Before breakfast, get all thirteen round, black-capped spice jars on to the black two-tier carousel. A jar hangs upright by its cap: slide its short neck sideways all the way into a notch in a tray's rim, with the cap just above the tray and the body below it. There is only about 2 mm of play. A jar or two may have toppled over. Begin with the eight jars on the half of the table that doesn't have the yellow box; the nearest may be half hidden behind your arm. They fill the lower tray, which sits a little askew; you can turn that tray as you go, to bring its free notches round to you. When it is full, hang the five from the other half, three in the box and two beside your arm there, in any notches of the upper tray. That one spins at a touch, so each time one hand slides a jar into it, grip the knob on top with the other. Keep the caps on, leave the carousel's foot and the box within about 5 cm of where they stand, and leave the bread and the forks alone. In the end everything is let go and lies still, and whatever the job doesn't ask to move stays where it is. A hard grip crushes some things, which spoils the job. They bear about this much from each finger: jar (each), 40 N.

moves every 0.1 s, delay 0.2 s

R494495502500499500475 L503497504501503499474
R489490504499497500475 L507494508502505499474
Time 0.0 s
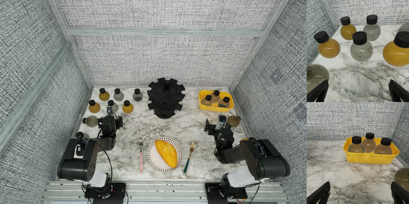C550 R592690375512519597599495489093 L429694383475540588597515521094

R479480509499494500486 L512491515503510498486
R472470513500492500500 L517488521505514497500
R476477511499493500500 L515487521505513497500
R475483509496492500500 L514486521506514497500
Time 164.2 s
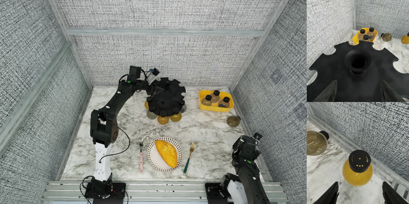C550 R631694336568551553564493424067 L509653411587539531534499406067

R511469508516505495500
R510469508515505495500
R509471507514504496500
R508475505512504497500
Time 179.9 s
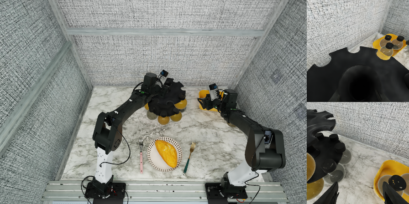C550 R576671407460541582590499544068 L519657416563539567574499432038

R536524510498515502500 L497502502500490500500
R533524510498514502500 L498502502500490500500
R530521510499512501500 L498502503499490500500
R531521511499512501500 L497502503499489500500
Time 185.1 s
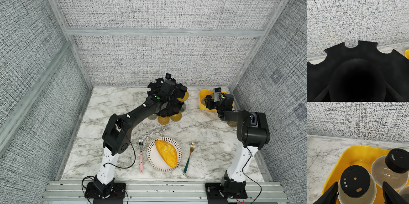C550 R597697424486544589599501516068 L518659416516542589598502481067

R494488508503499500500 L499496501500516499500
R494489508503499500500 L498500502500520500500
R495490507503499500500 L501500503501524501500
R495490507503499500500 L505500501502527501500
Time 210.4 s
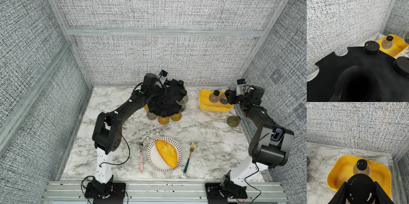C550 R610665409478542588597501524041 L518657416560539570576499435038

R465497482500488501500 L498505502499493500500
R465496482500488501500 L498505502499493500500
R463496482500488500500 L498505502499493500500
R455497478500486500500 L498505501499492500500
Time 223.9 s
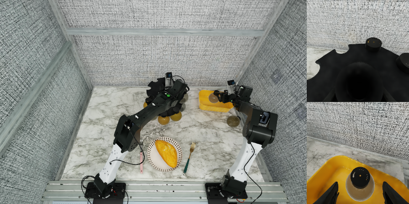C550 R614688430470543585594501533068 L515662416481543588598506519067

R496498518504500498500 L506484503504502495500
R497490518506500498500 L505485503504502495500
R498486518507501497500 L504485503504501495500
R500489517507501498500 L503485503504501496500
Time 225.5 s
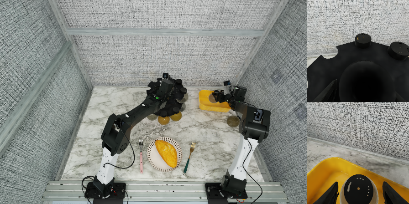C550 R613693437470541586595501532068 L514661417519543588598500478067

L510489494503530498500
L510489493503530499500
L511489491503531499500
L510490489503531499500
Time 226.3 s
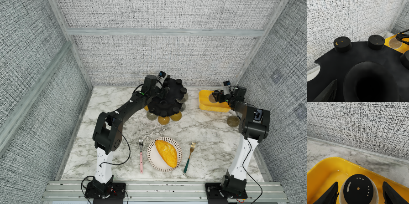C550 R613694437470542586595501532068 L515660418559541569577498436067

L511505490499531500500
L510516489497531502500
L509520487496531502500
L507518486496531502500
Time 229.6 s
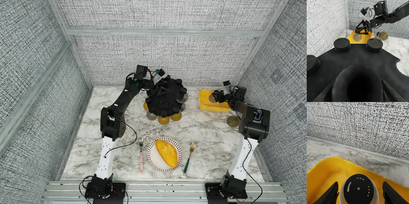C550 R613694437470542586595500532068 L518659415590539521524497403067

hold
R500500500500500500495 L500499500501500500495
R500500500500500500495 L500499500501500500495
R500500500500500500490 L500499500501500500490
R500500500500500500490 L500499499500500500490
R500500500500500500490 L500499500500500500490
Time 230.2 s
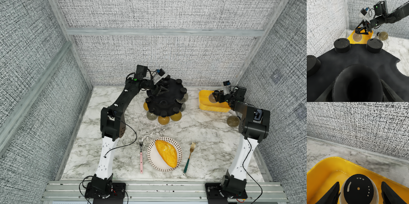C550 R613694437470542586595500532060 L518659415590539521524497403060

R500500500500500500490 L500499500500500500490
R500500500500500500490 L500499500500500500490
R500500500500500500490 L500499500500500500490
R500500500500500500490 L500499500500500500490
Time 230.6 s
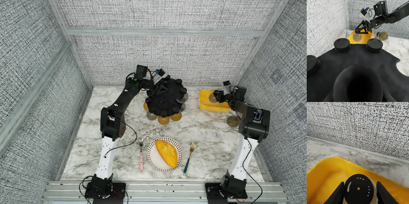C550 R613694437470542586595500532043 L518659415590539521524497403043

R500500500500500500493 L500499500500500500490
R500500500500500500494 L500499500500499500490
R500500500500500500495 L500499500501499500490
R500500500500500500495 L500499500501499500495
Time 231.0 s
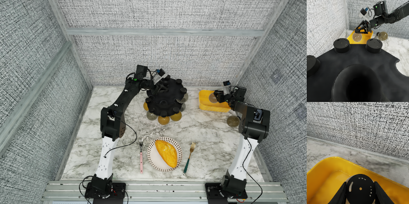C550 R613694437470542586595500532041 L518659415590539521524497403037

R500500500500500500505 L500500500501499500495
R500492499 L500502500501499500495
R500484499 L499503501501500500505
R500471499 L499503501500497501500
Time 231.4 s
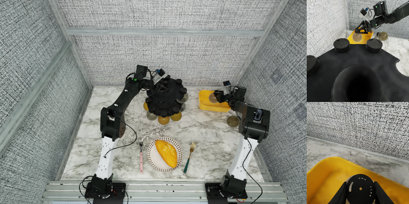C550 R613694437470542586595501532041 L518659415590539521524497403037

R500458499 L499503501500495501500
R497444496502499500500 L499503501500493501500
R493433493504498499500 L499503501500492501500
R494441493504498499500 L500503501500494501500
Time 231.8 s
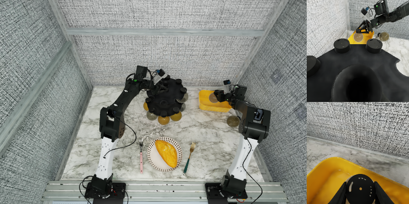C550 R613691437470545584595503532041 L518659415589539524527497404037

R483453485504495499500 L500503502500494501500
R473468477502492500500 L500503502500494501500
R464477469500490501500 L500503503500493501500
R459479465500488501500 L500503503500493501500
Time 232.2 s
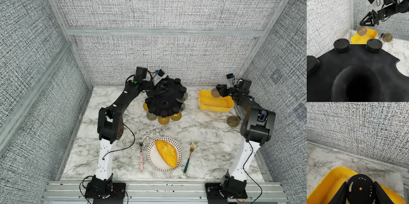C550 R610677435469542585594500534041 L517659415587539529533497406037

R459478465501487501500 L500503503500493501500
R460478465502487500500 L499503503500493501500
R461479465502486500500 L499503503500493501500
R460481464502486501500 L499503503500493501500
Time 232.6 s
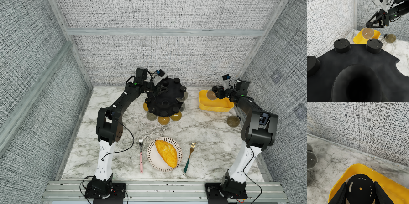C550 R597673425458544580589502546041 L517659415585539534538498408037

R461481464501485501500 L499503503500493501500
R460482463501485501500 L499503503500492501500
R460482463501485501500 L499503503500492501500
R460484461501485501500 L499503503500492501500
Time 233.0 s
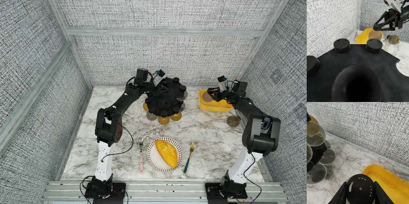C550 R587669418449543575583501555041 L517659415584539538543498410037

R460485461500485501500 L499503503500492501500
R461485461500485501500 L499503503500492501500
R461486461500485501500 L499503503500492501500
R461487460500485502500 L498503503500493501500
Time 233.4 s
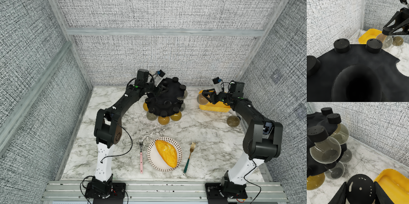C550 R573665408439543566574501568041 L517659415581539544549498413037

R461488460499486502500 L499503503500493501500
R462488460499487502500 L499503503500492501500
R462489464499488502500 L499503503500494501500
R465490468499490502500 L499502502500495501500
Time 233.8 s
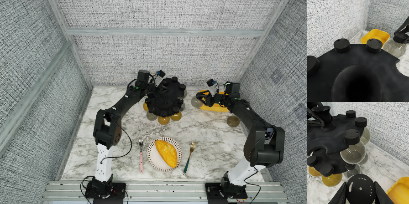C550 R563662400431543559565501576041 L517659415579539547552498415037

R469491474499492502500 L499502502500497501500
R475493477499494501500 L499502502
R484495482499496501500 L499502502
R488496489 L499502502
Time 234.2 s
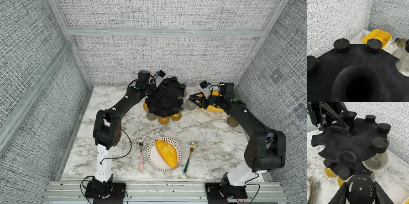C550 R551659393425543551557501582041 L517659415578539549554498416037

R492498495 L499502502
R492499499 L499503502
R493498501 L499502502
R493498504 L499502502
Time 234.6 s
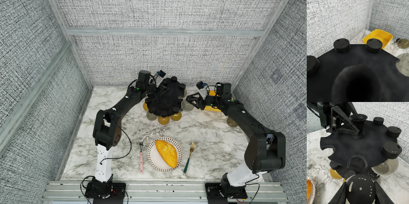C550 R547659392424543549555501583041 L517659415577540550555498417037

R493498506 L499502501
R493497508 L500502501
R495495507 L500502501
R498494506 L500502501
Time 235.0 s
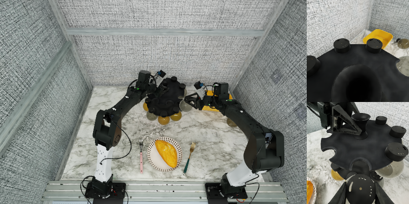C550 R545660392424544548555502583041 L517659415577540550555498417037

R500494504 L499502501
R500494503 L500502501
R500495503 L500502501
R500495503 L500502501
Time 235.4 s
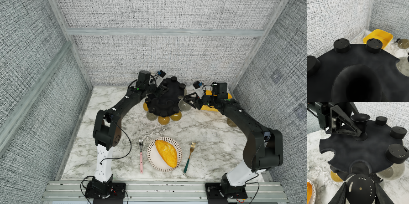C550 R545660393425544549555502583041 L517659415577540550555498417037

R500495502 L500502501
R500496501 L500502501
R500497501 L500502501
hold
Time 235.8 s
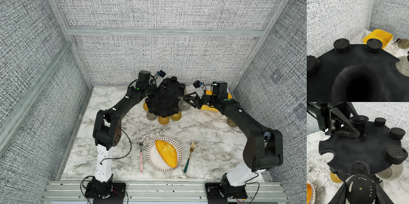C550 R545659394425543550556503583041 L517659415577540550555498417037

hold
hold
L500502501
hold
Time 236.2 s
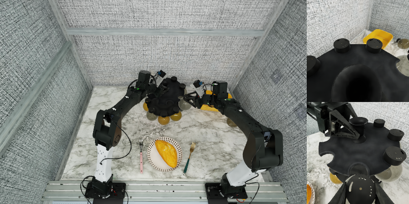C550 R545658394425543550556502583041 L517659415577540550555498417037

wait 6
R495500501
R490500502
R486500505499499500500
R486501508
R491503508
R490502506499499500500
R491501504
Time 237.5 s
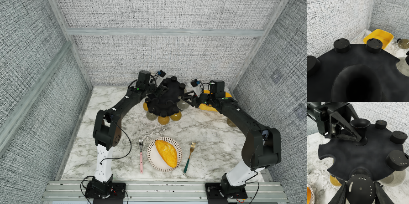C550 R541659396425544550556502583041 L517659415577540551556498417037

R490502505
R489502504
R489501505499498501500
R490499505
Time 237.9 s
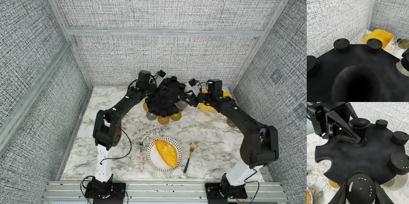C550 R539660397425545549556502583041 L517659415577540551556498417037

R492499503
R494500500
R496500499
R496500499
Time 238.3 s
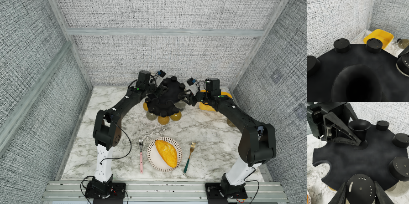C550 R538659398425544549556502583041 L517659415577540551556498417037

R496500499
R496500499
R496500499
R498499499
R499499499
hold
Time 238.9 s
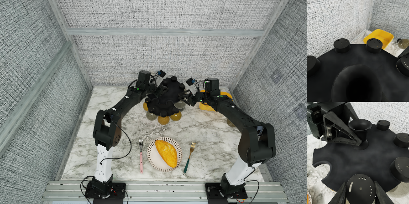C550 R537660398425545549555503583041 L517659415577540551556498417037

hold
hold
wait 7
R499499499500499500540
R499499499500499500540
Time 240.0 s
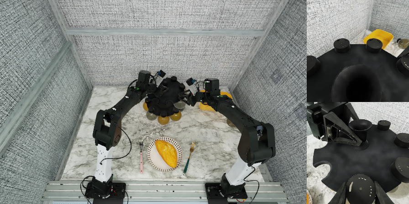C550 R537659398424544548554503584048 L517659415577539550555498417037

R507500497499503498537
R516503496497507497515
R528506491493512496508
R539509486490516495500
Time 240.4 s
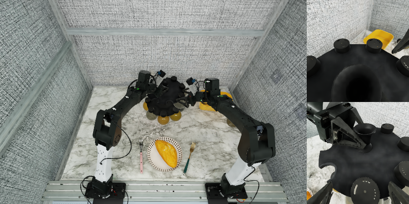C550 R536658397422542546552504585093 L517659416577539550555498417037

R550516485486521493500
R555523486483524492500
R542525490484520493500
R542530490482521493500
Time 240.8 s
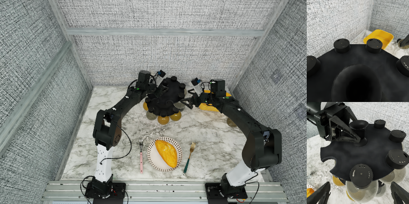C550 R547657394429547553564509577093 L517659416577539550555498417037

R544532489481523492500
R551534488480526491500
R555532488480528491500
R554531488480529491500
